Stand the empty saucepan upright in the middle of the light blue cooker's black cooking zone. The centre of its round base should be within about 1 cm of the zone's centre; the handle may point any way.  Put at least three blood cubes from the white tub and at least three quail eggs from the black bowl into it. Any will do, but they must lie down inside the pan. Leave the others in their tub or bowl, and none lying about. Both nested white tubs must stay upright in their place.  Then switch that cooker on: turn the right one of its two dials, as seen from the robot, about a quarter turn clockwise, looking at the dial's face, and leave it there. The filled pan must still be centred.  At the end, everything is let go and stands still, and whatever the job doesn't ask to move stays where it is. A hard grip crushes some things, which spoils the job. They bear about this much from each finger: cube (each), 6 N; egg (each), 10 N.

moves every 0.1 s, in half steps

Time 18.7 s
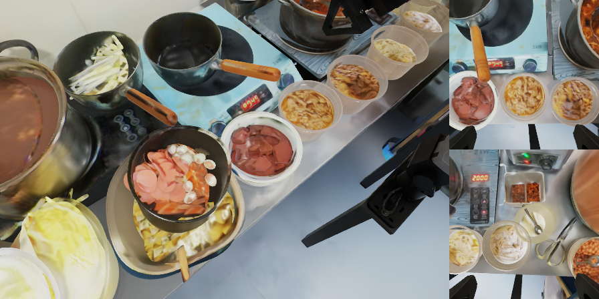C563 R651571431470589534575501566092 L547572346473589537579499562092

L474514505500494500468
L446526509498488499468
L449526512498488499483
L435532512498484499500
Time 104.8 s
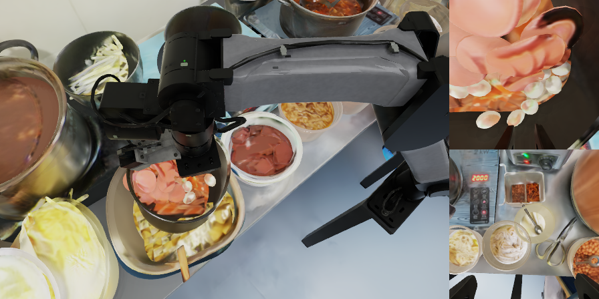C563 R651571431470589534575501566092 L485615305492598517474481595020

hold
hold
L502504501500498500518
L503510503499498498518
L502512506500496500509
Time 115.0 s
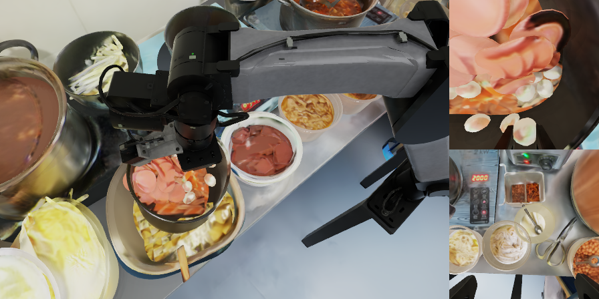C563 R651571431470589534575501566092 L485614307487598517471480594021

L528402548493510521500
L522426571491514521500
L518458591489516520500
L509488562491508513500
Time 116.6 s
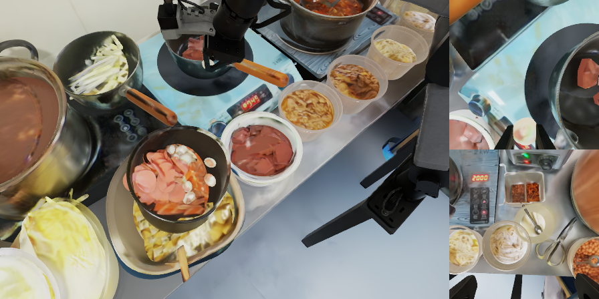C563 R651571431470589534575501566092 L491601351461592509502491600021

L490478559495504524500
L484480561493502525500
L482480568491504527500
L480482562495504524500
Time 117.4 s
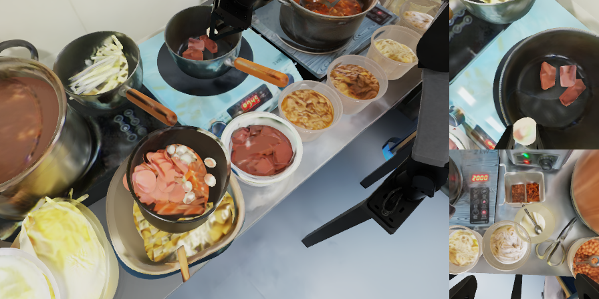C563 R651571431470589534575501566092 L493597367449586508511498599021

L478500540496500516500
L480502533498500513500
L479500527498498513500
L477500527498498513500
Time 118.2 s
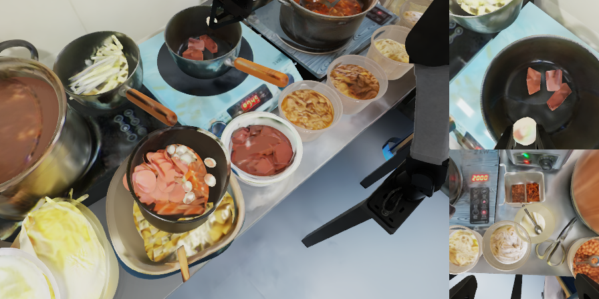C563 R651571431470589534575501566092 L492596374445583507514501599021

L481506512498498507500
L481506512500498506500
L482506511500498506500
L482508509500498506500
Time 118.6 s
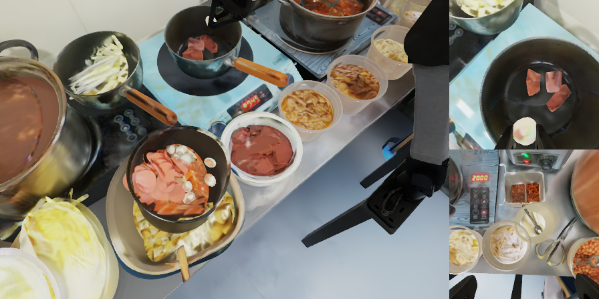C563 R651571431470589534575501566092 L492597374444583507514501599021

L484506511500498506500
L488502508
L493498506
L497494503
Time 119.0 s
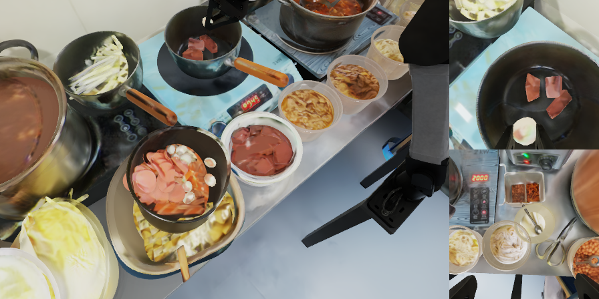C563 R651571431470589534575501566092 L490598375442581506513502599021

L501494502
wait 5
L484520509
L466542518
L466544518
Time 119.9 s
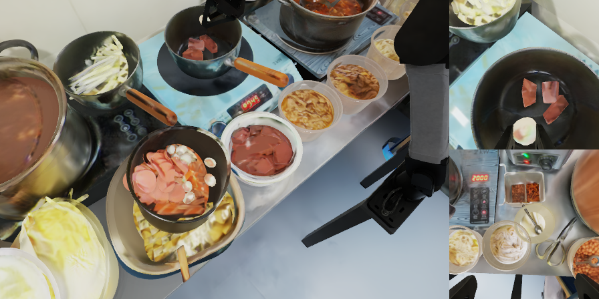C563 R651571431470589534575501566092 L488599377441581507513501599021

L459564518
L456566519
L446564524
L457552518
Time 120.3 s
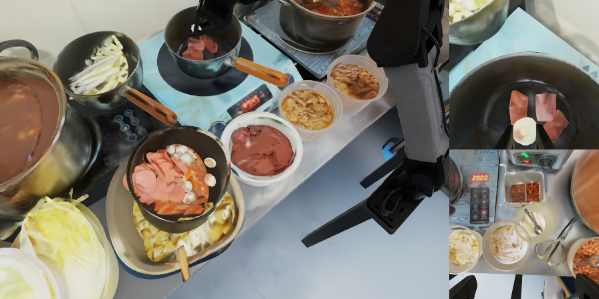C563 R651571431470589534575501566092 L482609382442581507513501599021

L461546509
L466538504
L464534504
L467538501
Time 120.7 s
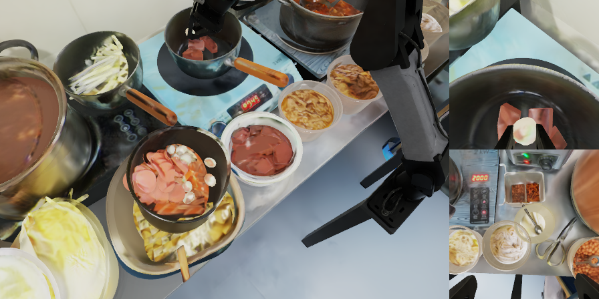C563 R651571431470589534575501566092 L478613385441580508513500599021

L472538498
L476534496
L477530494
L477528494
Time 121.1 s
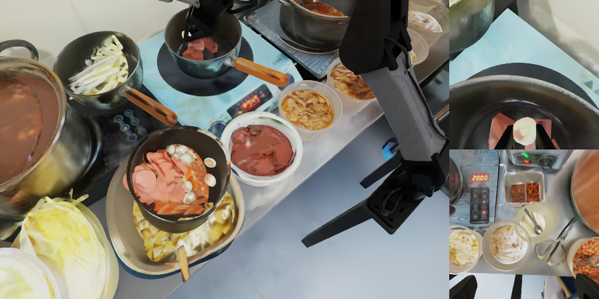C563 R651571431470589534575501566092 L476616387441580508513500599021

L481530491
L481532491496500495500
L485530490496500495500
L490526486496502493500
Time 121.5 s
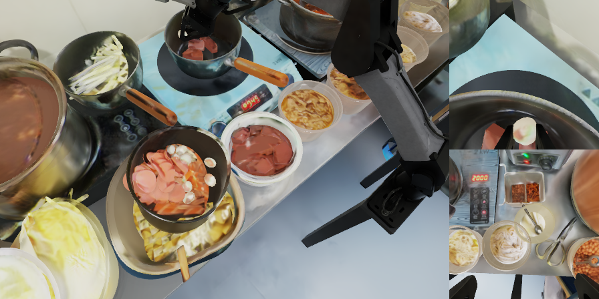C563 R651571431470589534575501566092 L473617388439579509513499599021

L496528480493502491500
L496524480493502491500
L498526480493502491500
L498528480493502491500
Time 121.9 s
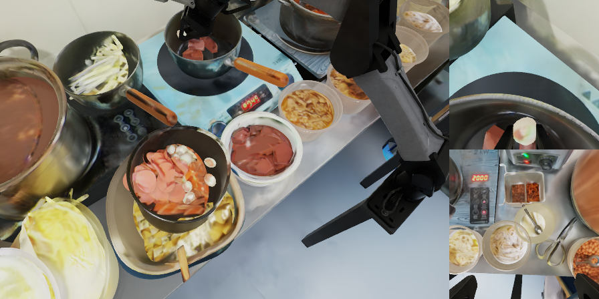C563 R651571431470589534575501566092 L473617388439579508512499599021

L501528481493502491500
L505526488493502491500
L509522495496502493500
L509516502498502494500
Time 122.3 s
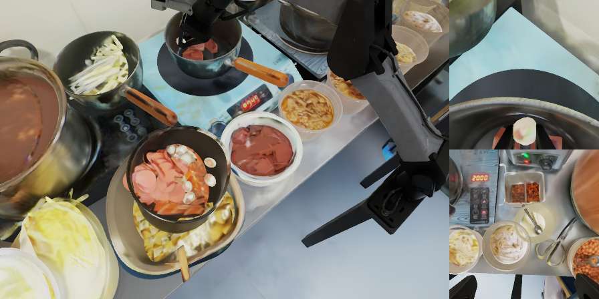C563 R651571431470589534575501566092 L472620385442581506512501599021

L505504505
L503500503
hold
hold
hold
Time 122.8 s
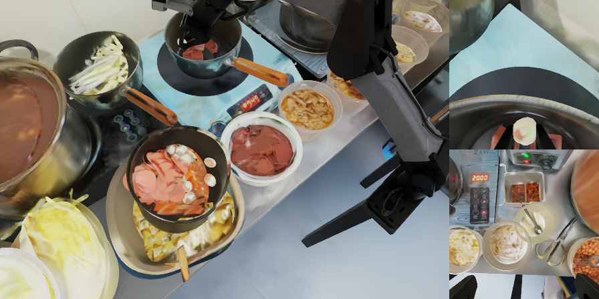C563 R651571431470589534575501566092 L473620386443582507513501599021

L502498501500500500515
L501498502500500500515
L500498500500500500509
hold
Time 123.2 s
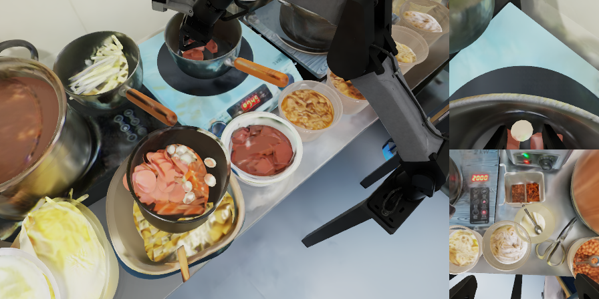C563 R651571431470589534575501566092 L473621385443582506513501599034

hold
hold
L518472491
L536448479
L560414464
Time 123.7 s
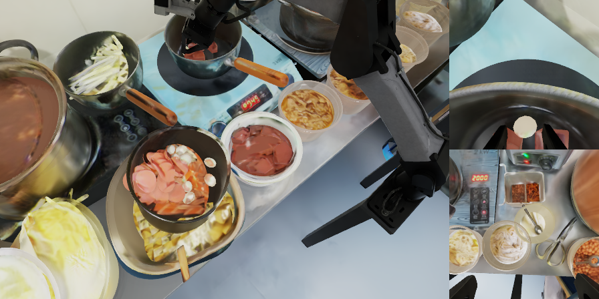C563 R651571431470589534575501566092 L475622383445583505513503599034

L576370453504500505500
L579352440504502507500
L554374457507502510500
L551386446504502507500
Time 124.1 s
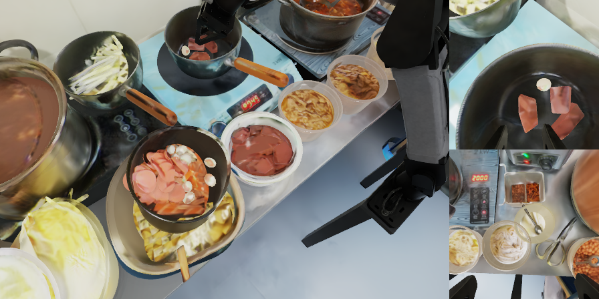C563 R651571431470589534575501566092 L485605376444583505513502599034

L536430429498508499500
L530458408488514489500
L520464396488516487500
L512464418491512492500
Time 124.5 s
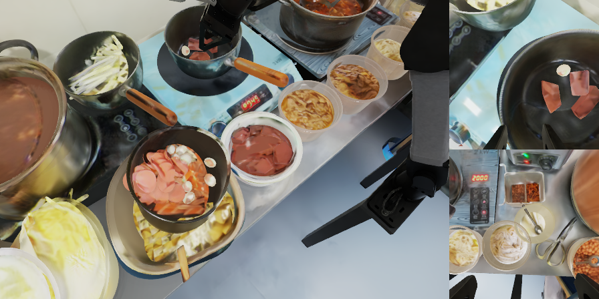C563 R651571431470589534575501566092 L487602364449586504518506598034

L515468423491514492500
L516470425491518492500
L516472412490520488500
L512470426492516494500
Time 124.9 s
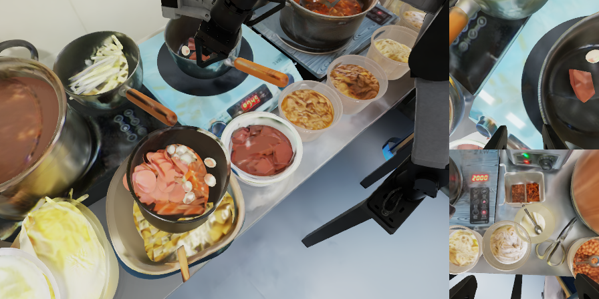C563 R651571431470589534575501566092 L487603353456590501524510596034

L511468422492516494500
L515470423491518492500
L516472412491520490500
L516470427494514493500
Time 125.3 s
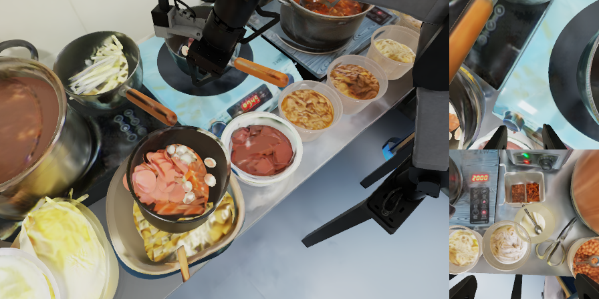C563 R651571431470589534575501566092 L486604341462592499531514594034

L516470425492516494500
L518470426491518492500
L518472416489520491500
L515468429492516494500
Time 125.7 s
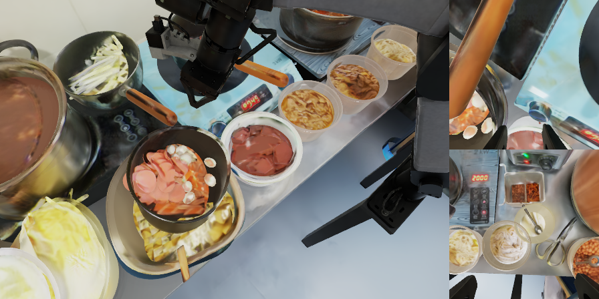C563 R651571431470589534575501566092 L486605329468595496537517591034

L511468428492516494500
L509466429492518494500
L505470417491520490500
L508478433491516492500
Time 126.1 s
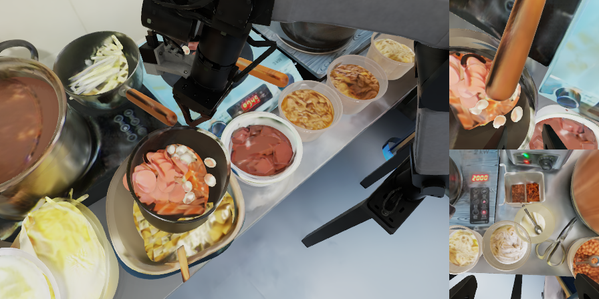C563 R651571431470589534575501566092 L485602316470595493543520588034

L510492433490516488500
L511506430489518482500
L506506419488520481500
L505502432490516486500
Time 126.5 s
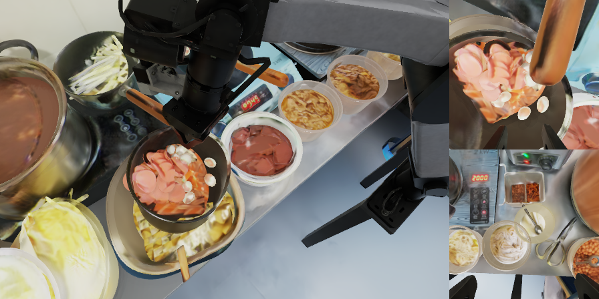C563 R651571431470589534575501566092 L484603305475596490550522584034

L509508431489516484500
L511510430489518482500
L506514426488518481500
L509512437489514482500
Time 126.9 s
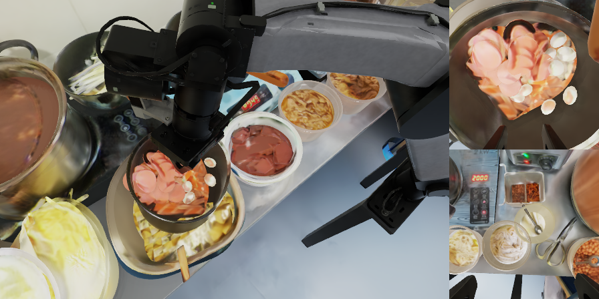C563 R651571431470589534575501566092 L483605295481597487557522579034

L512524455492510486500
L514528475494508487500
L512534482497504488500
L510538485497502488500
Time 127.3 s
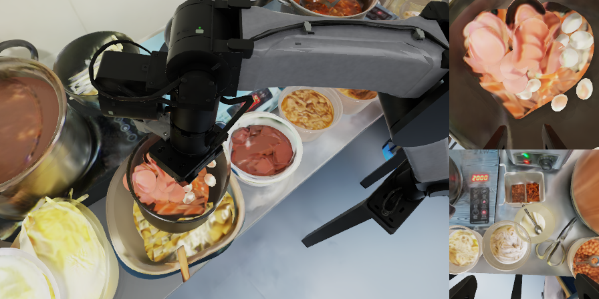C563 R651571431470589534575501566092 L484608292485598486561520577034

L510540483499500488500
L505534482498500492500
L503530480
L501526483499500496500
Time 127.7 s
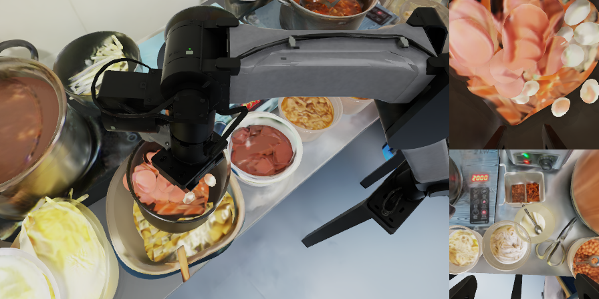C563 R651571431470589534575501566092 L484613291489598486562517576034

L500522485
L498522486499500496500
L501520487
L503516489
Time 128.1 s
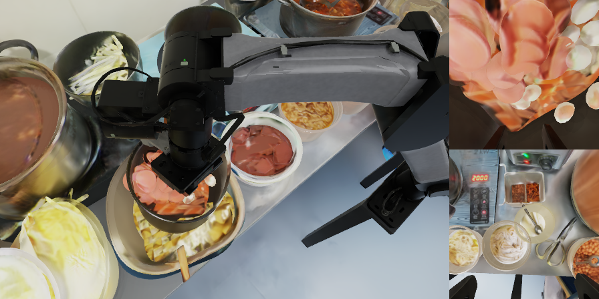C563 R651571431470589534575501566092 L484615290491599486563517576034

L503508489
L503502489
L503502489
L503502489
L502502491
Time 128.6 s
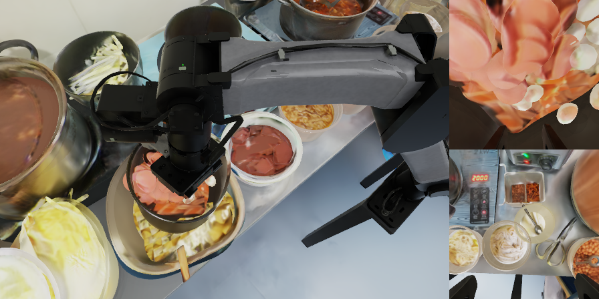C563 R651571431470589534575501566092 L484616289491599486563516576034

L503502495
hold
hold
hold
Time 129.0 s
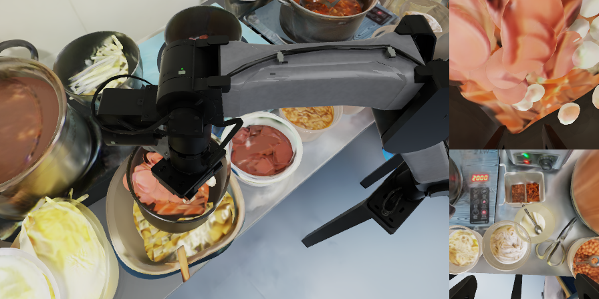C563 R651571431470589534575501566092 L484617289492599486563516576034

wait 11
L501502498501498502506
L500506494501498502506
L497508490
L493500490502496506500
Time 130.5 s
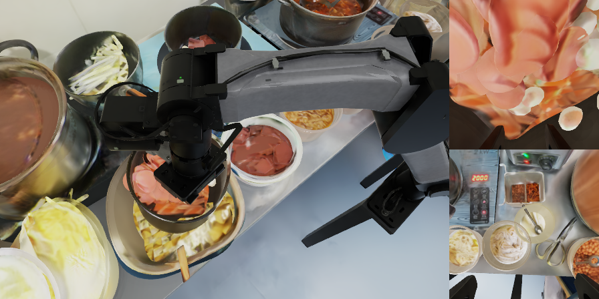C563 R651571431470589534575501566092 L485619288493599486563515576040

L493502490502496506500
L494500493
L495502497
L494502500
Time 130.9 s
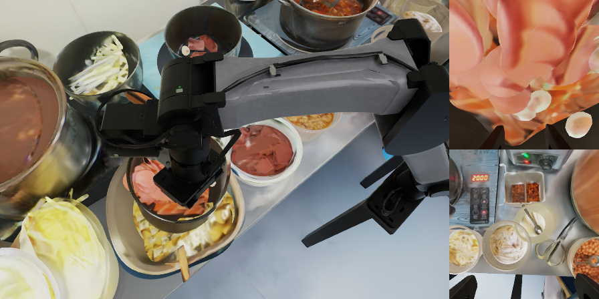C563 R651571431470589534575501566092 L484621287493599486562515577040

L496502499
L494500500
L492500500502500506500
L494498500
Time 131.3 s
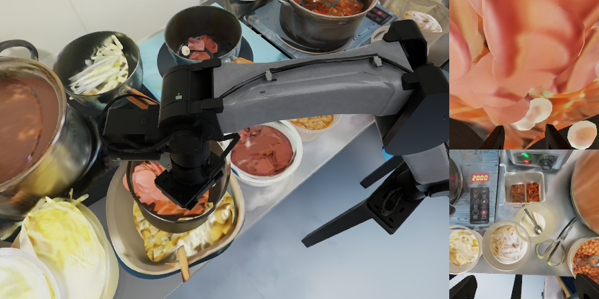C563 R651571431470589534575501566092 L484624287493599486562515577040

L494498500
L494500500
L496498499
L496502499
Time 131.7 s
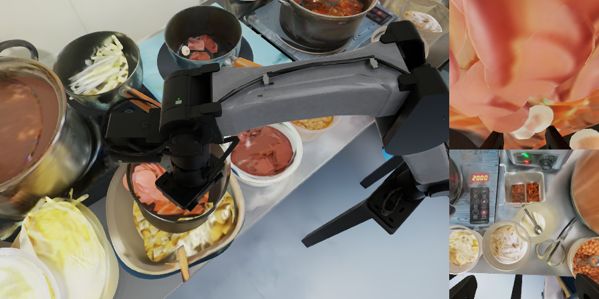C563 R651571431470589534575501566092 L484626287493599486562515577040

L493502498
L494498500
L500500500500500500500
hold
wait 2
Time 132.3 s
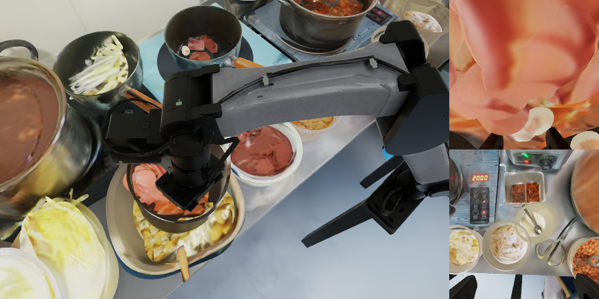C563 R651571431470589534575501566092 L484626287493599486562516577040

L500500500500500500484
L500500500500500500484
L500500500500500500491
hold
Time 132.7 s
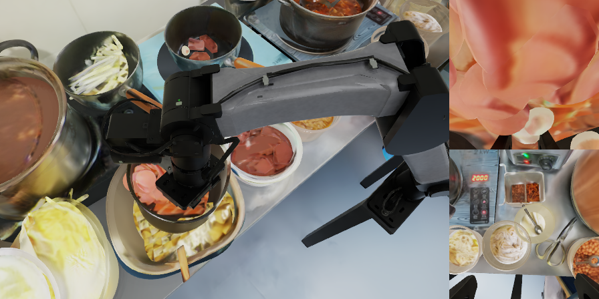C563 R651571431470589534575501566092 L484626287493599486562516577025

hold
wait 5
L500500500500500500505
L500500500500500500505
hold
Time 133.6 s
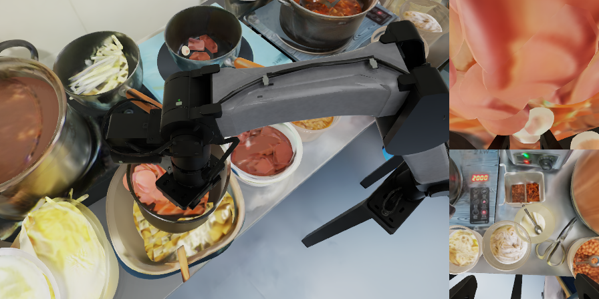C563 R651571431470589534575501566092 L484626287493599486562516577029

hold
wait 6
L500500500500500500493
L500500500500500500493
hold
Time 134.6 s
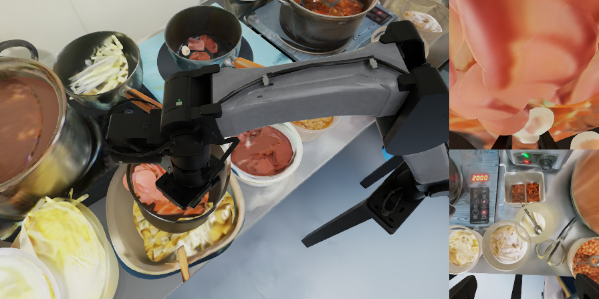C563 R651571431470589534575501566092 L484626287493599486562516577024

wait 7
L502486501
L505474503
L505460505
L505446505
L505450505
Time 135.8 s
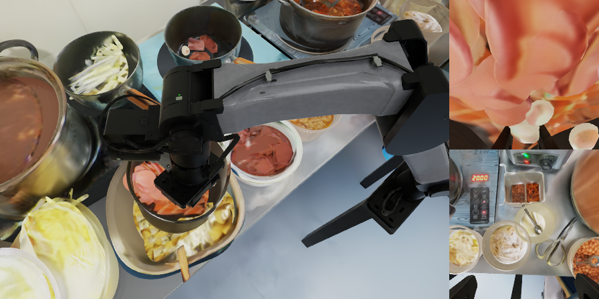C563 R651571431470589534575501566092 L484623287492599486562516577024

L507462504
L510476505
L508478506
L505476505
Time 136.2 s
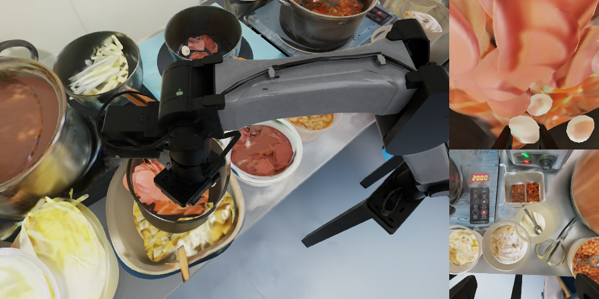C563 R651571431470589534575501566092 L484622287493599486562516577024

L504476505
L503480503
L501484504
L502488501
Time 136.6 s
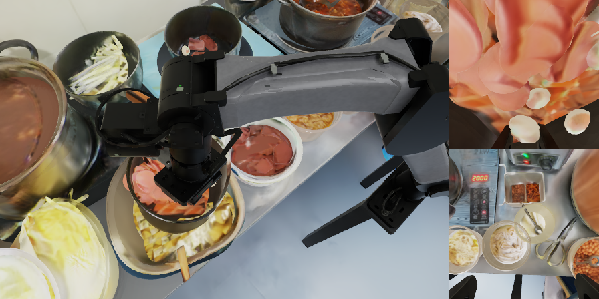C563 R651571431470589534575501566092 L485620287493599486562515577024

L500490500
L498492501
L498492501
L498492501
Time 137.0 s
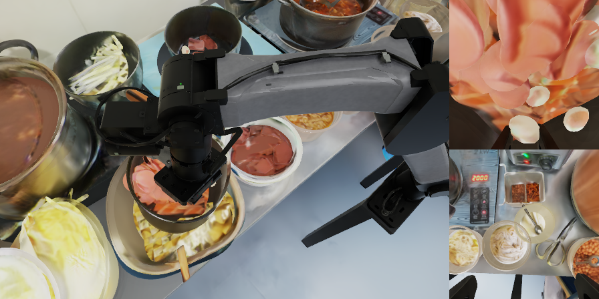C563 R651571431470589534575501566092 L485620287493599486562515577024

L498494499
hold
hold
hold
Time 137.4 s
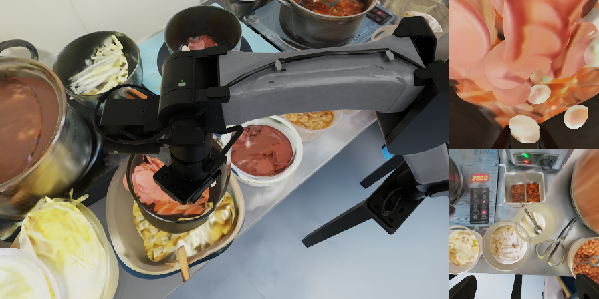C563 R651571431470589534575501566092 L485619287492599486562516577024

hold
L504470505499500504500
L508436512500500508500
L513410544504500513500
L516400579509500516500
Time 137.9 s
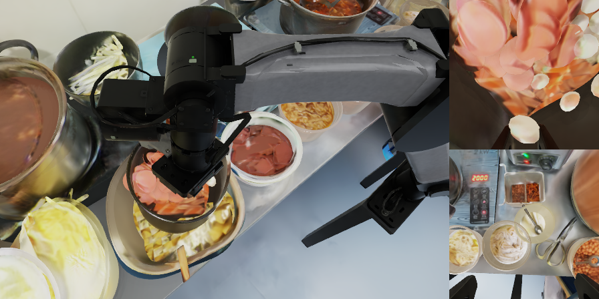C563 R651571431470589534575501566092 L485609289487598486561520577024

L519432603515500510500
L519470609518500505500
L515502602521498500500
L511516574518496497500
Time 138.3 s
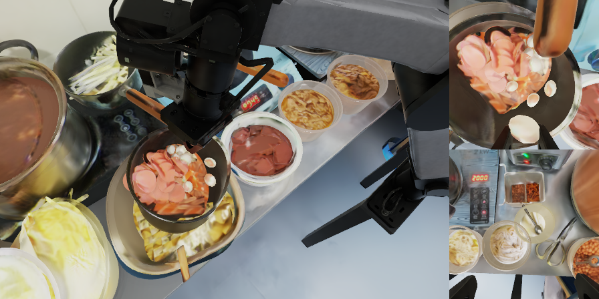C563 R651571431470589534575501566092 L487600304480598491561520577024

L509518574520498496500
L507514583520498498500
L510510599523500500500
L508510585521500500500
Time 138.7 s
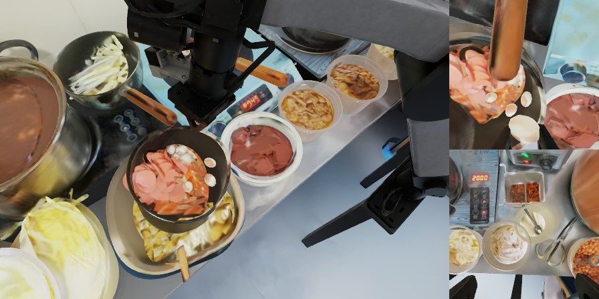C563 R651571431470589534575501566092 L489600315480598497561515578024

L508508585521500500500
L504508586521498502500
L501508598524498504500
L498508586522500504500
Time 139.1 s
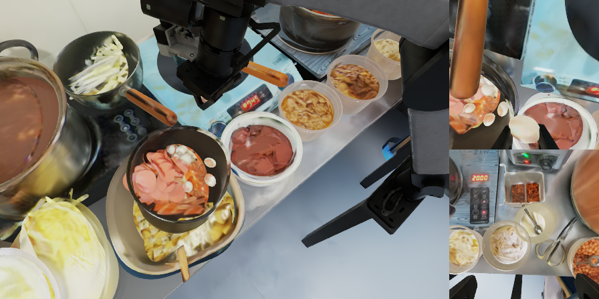C563 R651571431470589534575501566092 L491600327480598503562510578024

L496506588522500504500
L495506591523498506500
L496504603524498505500
L494504589523500506500
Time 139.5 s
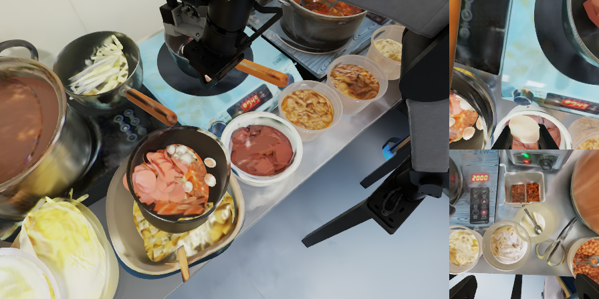C563 R651571431470589534575501566092 L492599338478597510562506578024

L492504590523500506500
L491502592523498506500
L490500605525500507500
L489502593523502506500
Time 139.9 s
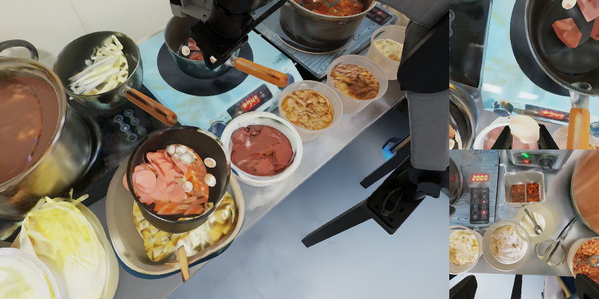C563 R651571431470589534575501566092 L494598349477596516562502579024

L486502596523500508500
L482506599524500505500
L482510605524500505500
L482516599522502504500
